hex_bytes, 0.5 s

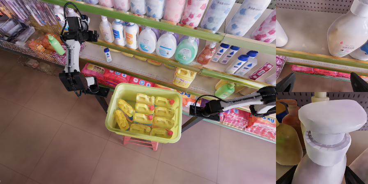R 945 953 454, 41 28 87, 91 -3 -42, 80. L -321 624 773, 18 57 80, 98 -2 -20, 94. Camera 1077, 0 89 46, 100 0 0

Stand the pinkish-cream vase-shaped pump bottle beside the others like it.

8097FE7FE8037FC7F22A8800800800800800800000
